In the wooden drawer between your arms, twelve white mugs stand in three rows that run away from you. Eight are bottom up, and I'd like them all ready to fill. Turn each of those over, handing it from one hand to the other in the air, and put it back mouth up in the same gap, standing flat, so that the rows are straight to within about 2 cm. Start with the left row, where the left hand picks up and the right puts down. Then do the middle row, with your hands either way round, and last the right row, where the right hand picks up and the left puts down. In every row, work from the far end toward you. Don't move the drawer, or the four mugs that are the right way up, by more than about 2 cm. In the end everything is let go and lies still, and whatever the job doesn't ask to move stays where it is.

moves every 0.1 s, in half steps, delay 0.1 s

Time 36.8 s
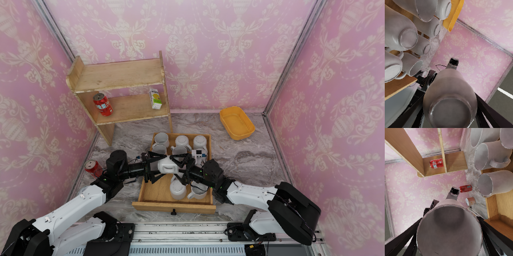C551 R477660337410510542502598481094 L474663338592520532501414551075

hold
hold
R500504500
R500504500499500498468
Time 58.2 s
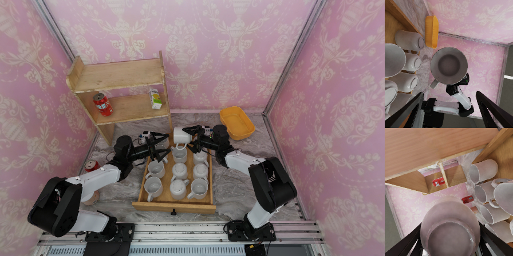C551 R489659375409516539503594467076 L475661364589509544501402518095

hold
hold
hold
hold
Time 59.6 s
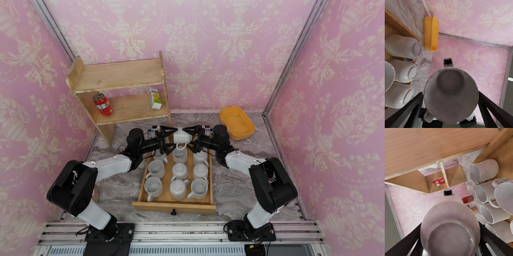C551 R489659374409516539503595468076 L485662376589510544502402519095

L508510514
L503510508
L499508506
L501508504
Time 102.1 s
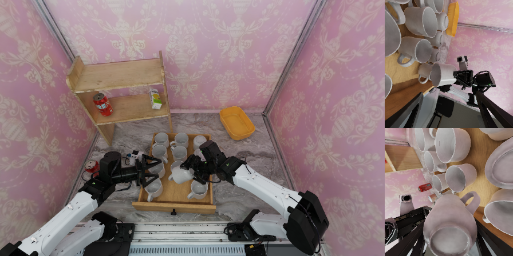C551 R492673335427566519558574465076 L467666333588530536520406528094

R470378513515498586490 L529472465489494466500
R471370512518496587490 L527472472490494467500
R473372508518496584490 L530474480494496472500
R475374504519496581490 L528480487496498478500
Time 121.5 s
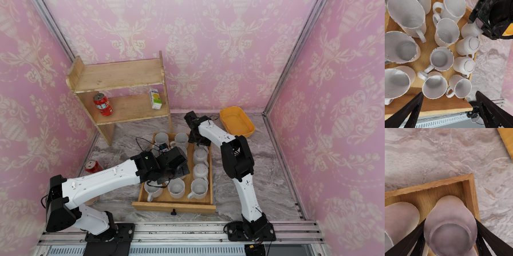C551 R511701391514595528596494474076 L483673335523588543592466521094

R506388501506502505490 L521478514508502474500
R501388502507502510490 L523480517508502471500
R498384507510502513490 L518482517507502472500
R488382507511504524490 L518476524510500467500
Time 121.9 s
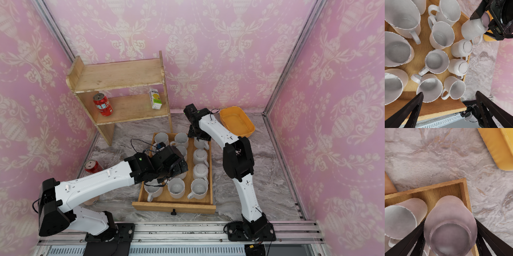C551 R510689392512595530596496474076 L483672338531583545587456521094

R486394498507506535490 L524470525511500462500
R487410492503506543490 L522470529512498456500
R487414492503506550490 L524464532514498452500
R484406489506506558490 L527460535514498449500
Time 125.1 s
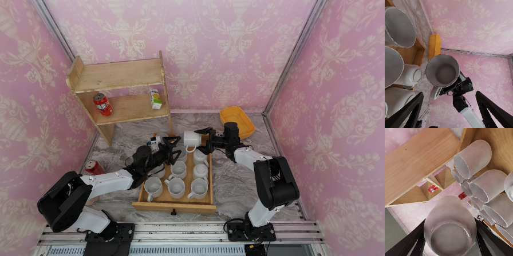C551 R503668377409527531503580440076 L487666366573512568503401514094

R493432490524490512490 L514468505510504493500
R494434492523490510490 L514468505510504493500
R494432492523490510490 L512472503508504494500
R495436494522492509490 L510482500506504495500
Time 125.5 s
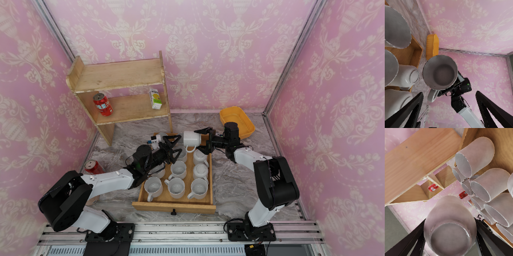C551 R502667376408525530503581442076 L488664366573509568502401511094

R496444495518494507490 L506494498
R497458500514496505490 L505500496
R498476504507498502490
R499494506
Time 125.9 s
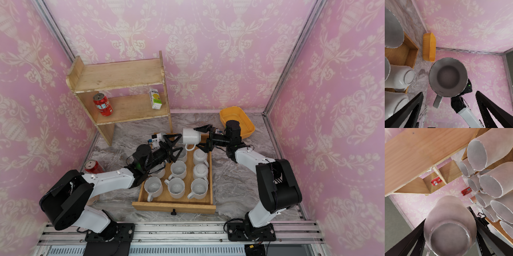C551 R501659375406518528502586449076 L488662367574506567500400509094

R501504504
R501506502
R501506502
R501506502
R501506502
R501506502
R501506502
R500506503
R500506503
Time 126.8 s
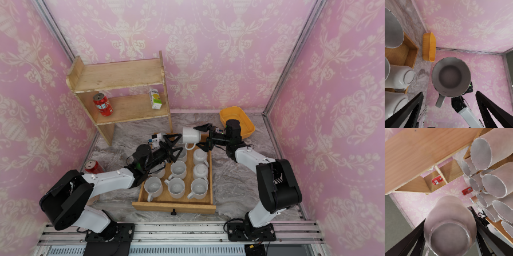C551 R501659375406518528502586449076 L488662367574506567500400509094

R500504503
R502504503
hold
hold
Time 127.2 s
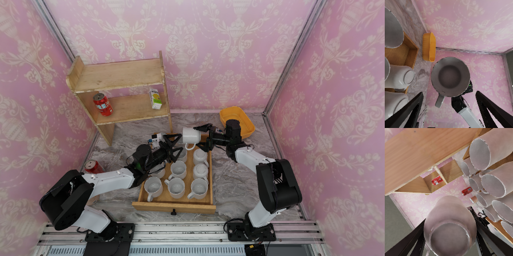C551 R501659375406519528502586449076 L488662367574506567500400509094

hold
L506506511494500505500
L512510519490498507500
L525510533490500507500
L533512543492500506500
L531518544494498505500
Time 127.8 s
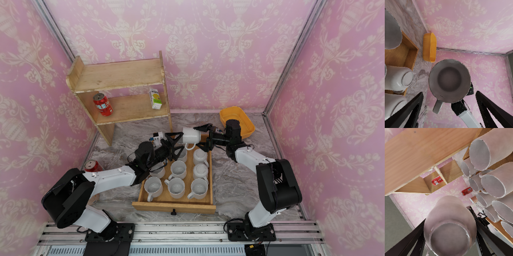C551 R502659375406519528502586449076 L491662371574509567502401512094

L529516538495500504500
L522502529498500501500
L517490525503500498500
L511490514
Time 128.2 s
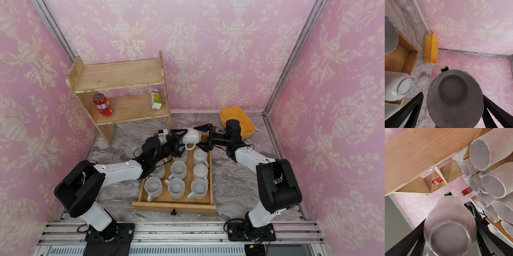C551 R501659375406519528502586449076 L495664375574511567503401513094

L507494510
L506494505
L505490504
L505490504
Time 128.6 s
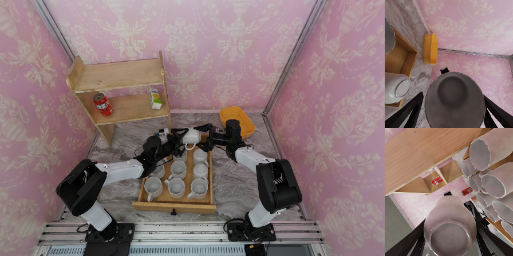C551 R502659375406519528502586449076 L496664376574511567503401513094

L504490505
L504492505502500499468
L502496503502500499468
L503498500500500500483
L501500502500500500486
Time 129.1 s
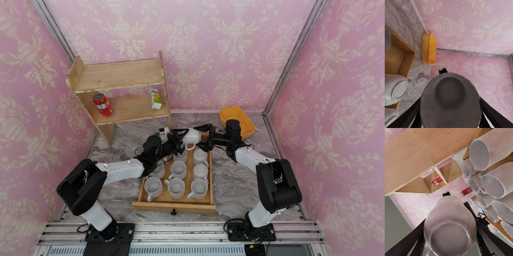C551 R502659375406519528502586449076 L496662376574509567502401512077

L501500502500500500486
L500500500500500500486
R499500498502500499520
R500500500502500499520
R514508492499496498515 L492498493
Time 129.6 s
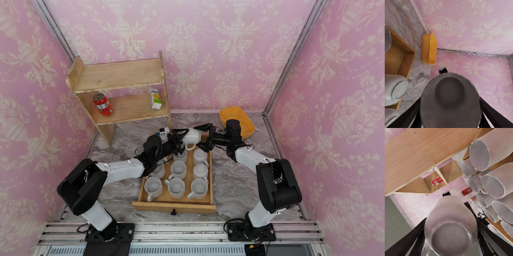C551 R502658375406518529502586450093 L496664377574511567503401513077

R527520482493492498500 L486490485
R554524482492494496500 L475502484502502506490
R576528485491498494500 L465514484501502512490
R579516488501498492500 L467504493506504521490
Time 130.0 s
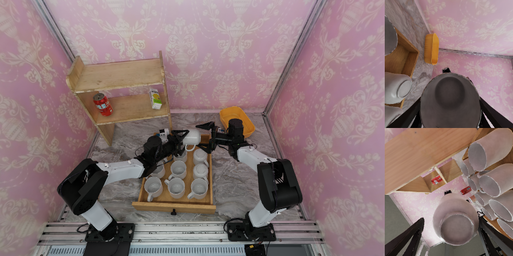C551 R506660375406519527503586449094 L495666376574513566505401514077

R570504482507496490500 L474488505509504526490
R550502470512490486500 L488484511514508535490
R542508463514488482500 L498482517516512541490
R536518458513490478500 L506482518517514545490
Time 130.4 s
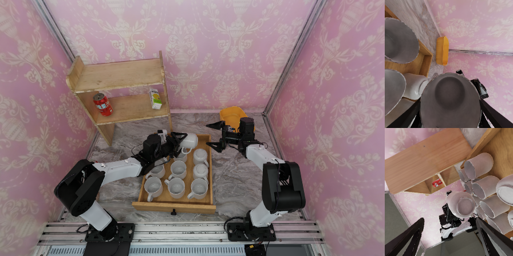C551 R518660377407522530507589455094 L492671377572526564522404515077

R535528456513490475500 L510494517515514549490
R532530453514488472500 L513504518513512553490
R531530454515488471500 L515516519511512557490
R529528453517488470500 L513522520509510558490
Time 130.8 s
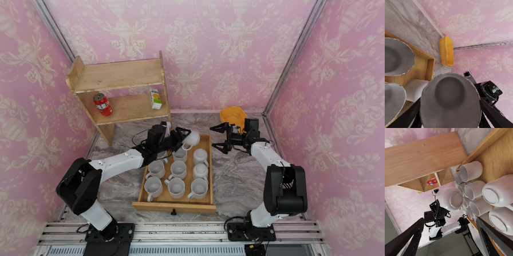C551 R523662374409530529519592466094 L494669381569538561544410506077

R528528451517488470500 L515522519509512558490
R530528450516488468500 L513518520509512558490
R529526453517486467500 L513516520510512560490
R529526453516486465500 L510514520510510560490
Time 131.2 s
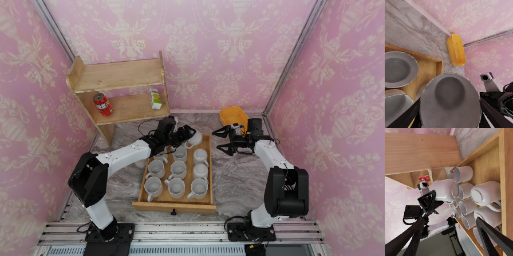C551 R528665369413541529536591481094 L499672386560555558569428497077

R528526451516484465500 L509514518510510560490
R530524450515484464500 L508516517510510560490
R531524451513484465500 L506516518509510561490
R531522451513484465500 L503518518509510561490
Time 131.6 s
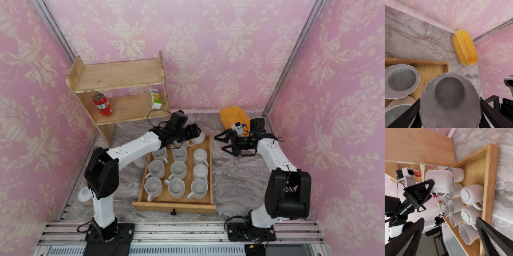C551 R531667366418550529550586493094 L503673389549565558584446490077

R531522451513484465500 L500516517510510563490
R529520453512484463500 L498518514512510562490
R529518455511482464500 L497518512512510562490
R529516458511482464500 L500518510514508558490
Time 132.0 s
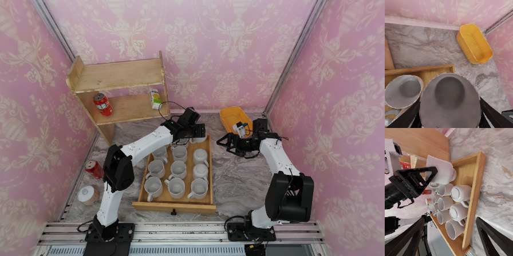C551 R535669363426560530564576507094 L508675393535573558594471481077

R529518458509484466500 L503518510514508555490
R521518459507484467500 L504516509514506542490
R515514461505484471500 L503510510514502532490
R509514463502486476500 L498504511513500523490
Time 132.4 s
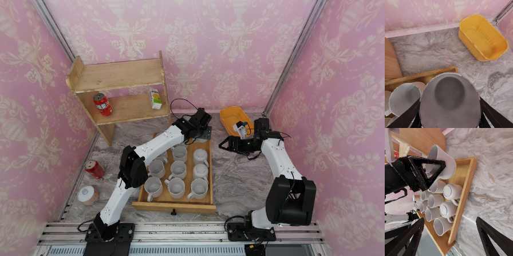C551 R539671361435569532576561521094 L513679395523576561596493472077

R505512464498490484500 L493494510510498517490
R502512466494492489500 L487496510507496512490
R499512466494494492500 L482500506504494509490
R499514466492496493500 L481504505502494506490
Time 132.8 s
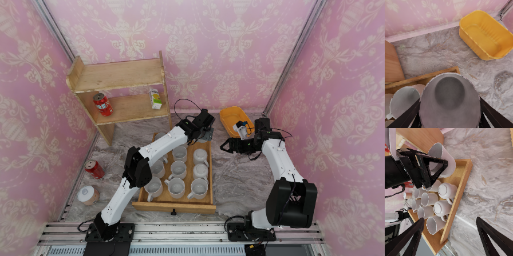C551 R541671361439572533579555526094 L514680396521575562596498471077

R499514466492496493500 L481510505502492506490
R498516464491496494500 L481516505499492506490
R496520465489496496500 L482514503501492504490
R496520465489496498500 L484508505501494504490
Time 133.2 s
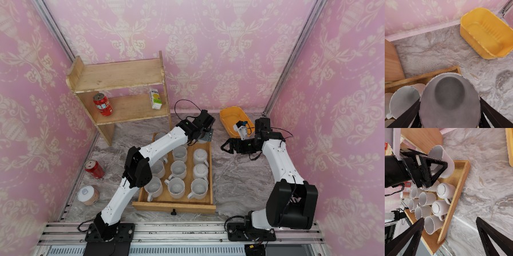C551 R542671361441573534581552528094 L514681396520576562596499471077

R493520465489496498500 L485508504501494504490
R493518465487498500500 L486500505502494503490
R493518465487498500500 L486500505502494503490
R493518465487498500500 L486500505502494503490
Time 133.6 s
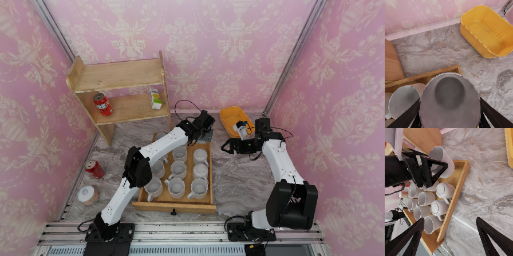C551 R542672361442574534581551529094 L514682396519576562596499471077

R493516468488498501500 L486500505502494503490
R495510476490498500500 L488500504502494503490
R498506487493498500500 L491496504
R498502494 L495494504
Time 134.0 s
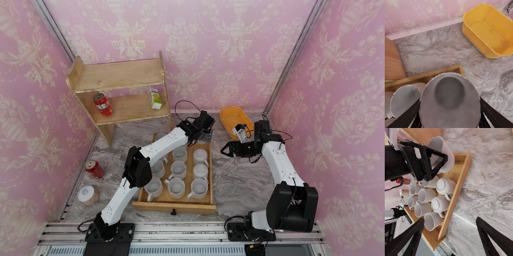C551 R541673357441575530581552527094 L512683396517576562596501473077

L497494502
L498496501
L498496501
R501500504 L500496500
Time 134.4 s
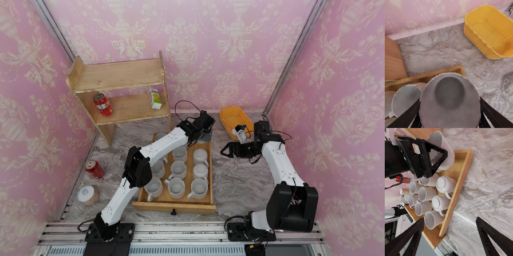C551 R541674356441575529581553527094 L512683396516576563596502473077

R501500504
R501498504 L500496500
R501500504
R501498504
R501498504
R501500504 L500496500
R500500503 L500496500
L500496500
L500496500
L501496502
L501496502
L501496502
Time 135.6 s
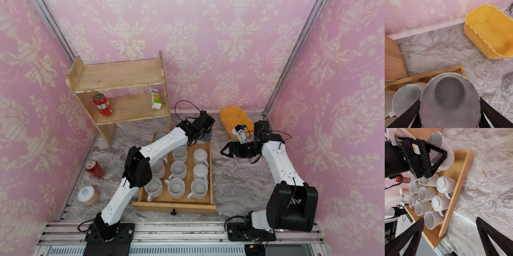C551 R541674356441575529581553527094 L512682396516576563596502474077

hold
hold
hold
L506486505510500493490
L514472512520500487490
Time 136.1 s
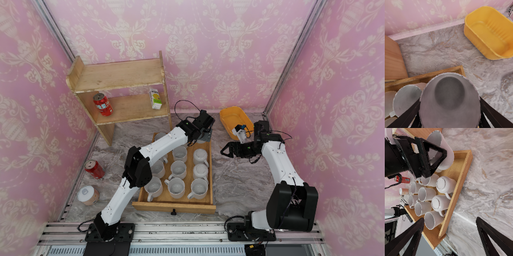C551 R541674356441575529581553527094 L512682397516576563596501474077

L513498510519500488490
L510512507516500491490
L511520504514500492490
L508530501511502494490
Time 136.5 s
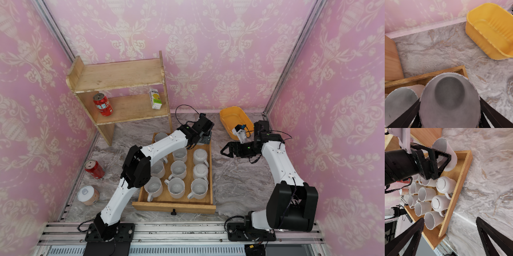C551 R541674357441575530581552527094 L512690397516574565597501475077

L507522500509502496490
L508510501509502496490
L510516500506502498490
L506534498503502500490
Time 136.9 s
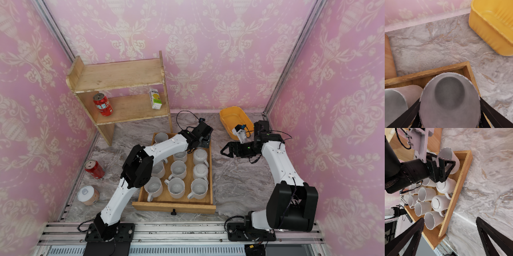C551 R541674357441575530581552527094 L511697397516574565597501475077

L504534495
L502530493
L504524495
L505520496
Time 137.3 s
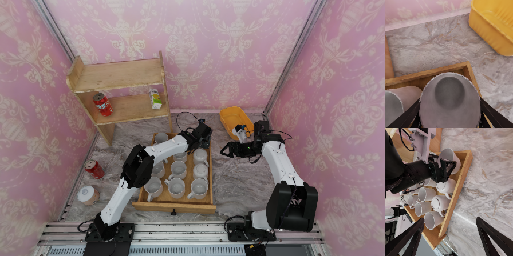C551 R541674357441575530581552527094 L511698397516574566597501475077

L504522495
L504522495
L504520495501502504519
L502514496500502503519
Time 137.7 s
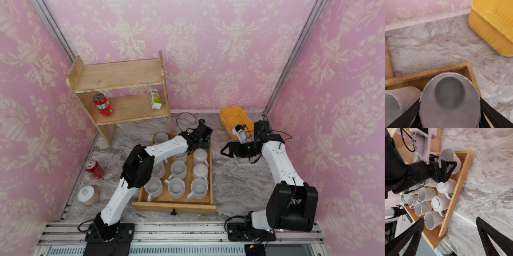C551 R541674357441575530581552527094 L511699397517573566597501475079

R503512518506498485500 L493496490494502509514
R508524534511494472500 L480486477486502515500
R502526539513492465500 L491460482487504510500
R497522540514492462500 L506436488493506500500
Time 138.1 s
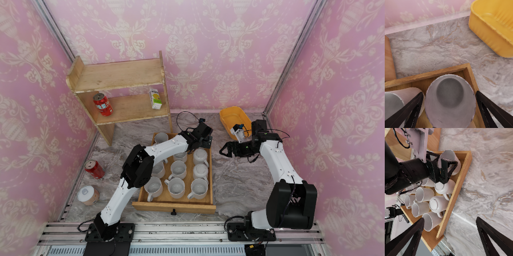C551 R540676359446579529584546530094 L511695398515573567597503475094

R494516535515492461500 L517426492496508495500
R499510528513496470500 L513448488495508496500
R485514529511496469500 L479466486488512491500
R469516531510496467500 L444482482482516486500
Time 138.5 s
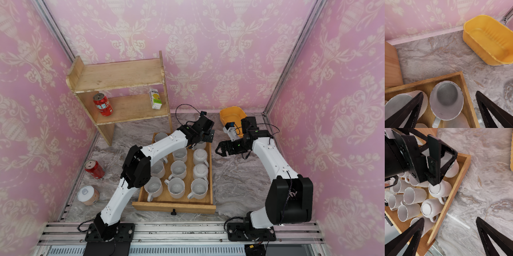C551 R537679363456584531587532537094 L514685400520570569596499473094

R453516533509494466500 L425478484481518479500
R447518535510494467500 L417452493487516470500
R451520537512496466500 L424442492493518465500
R446524538512496466500 L433450478492522466500
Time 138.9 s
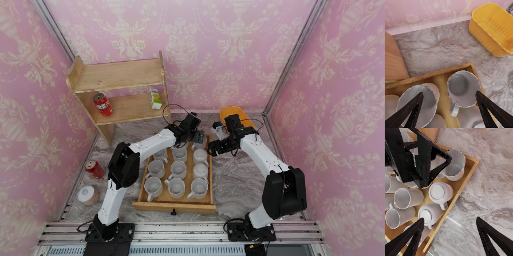C551 R526682366466589530587518547094 L497686398527575561595490470094

R463518533511498472500 L461462475494520472500
R461520532511498474500 L461468472494520472500
R456524531511496474500 L455474467493520470500
R444528532511494474500 L437474460490520470500
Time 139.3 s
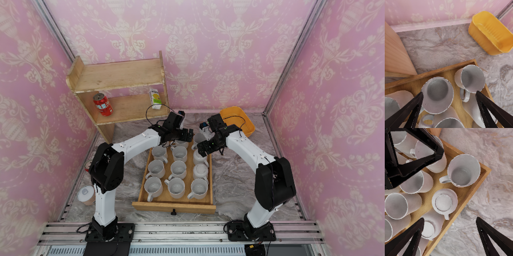C551 R516686369475592530585506552094 L488685395538573557591479465094

R452526526510494480500 L448466471494516472500
R482520516506500485500 L461466472495514476500
R507514512504504489500 L475474467494512482500
R514510509504504492500 L474484462492510486500
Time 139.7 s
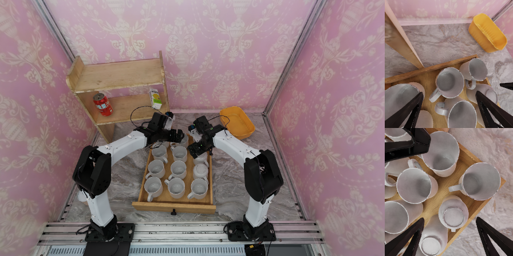C551 R508690370479593530582500558094 L478684394545571554589471465094

R513510508502504493500 L480484470494508489500
R512512506502502493500 L481482475494506489500
R514514505501502494500 L483482475496506491500
R515516504501502494500 L482484473496506491500
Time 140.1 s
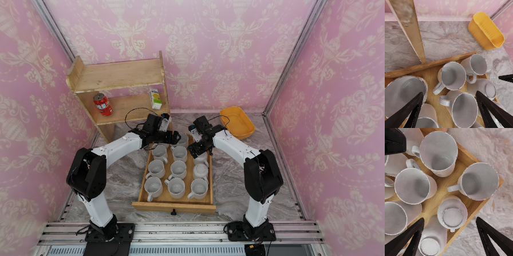C551 R508690370479593530582500557094 L473684391547571552588468465094

R514518502500502493500 L483484475496506491500
R514520499500502493500 L486484478496506491500
R515522496497502492500 L486484478496506491500
R515522496497502492500 L487486477494506492500
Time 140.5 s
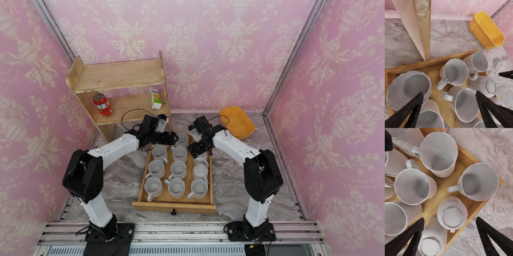C551 R508690370479593530582500557094 L470684390547571552588467465094

R515522496497502492500 L490486477494506492500
R516522498498502494500 L494484479494506492500
R516520498498502494500 L499486478494506492500
R513516498500500493500 L499488478495506494500
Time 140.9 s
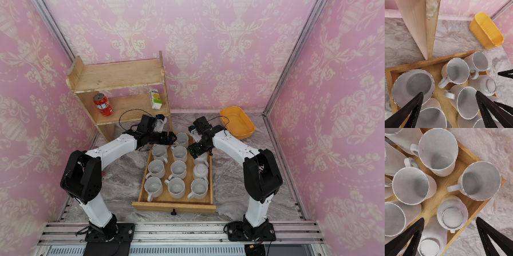C551 R509692369480594529582500557094 L469684390548571552587466466094

R511510502 L500488477495506494500
R511510502 L500488480495506494500
R508510501 L501486482495506494500
R507506500 L501488484496504495500
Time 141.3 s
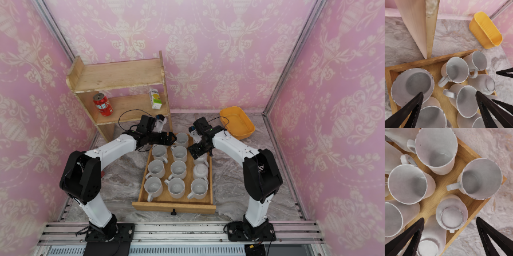C551 R510693369482594529582498557094 L469683389550570551586464465094

R504502502 L499496486496502498500
L500504490
L500508493
L500506497
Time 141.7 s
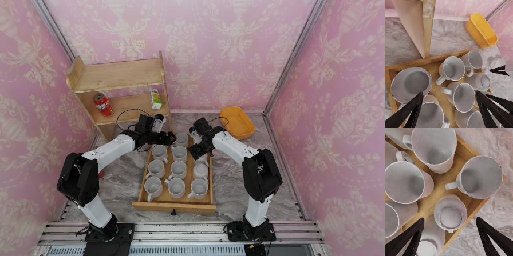C551 R510693369483594529582497557094 L469682387551570550586463464094

L500504500
hold
hold
R498508507502502503500
R494520515506504505500
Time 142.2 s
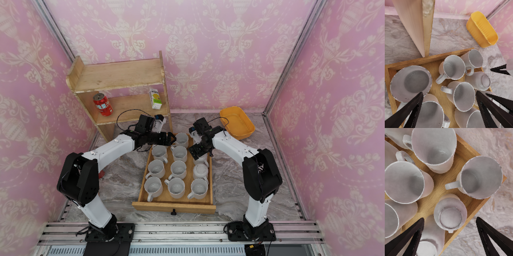C551 R510693370483594530582497557094 L469682387551570549586463464094

R496540511504504505500
R499554506
R501554502498502501500
R500548500
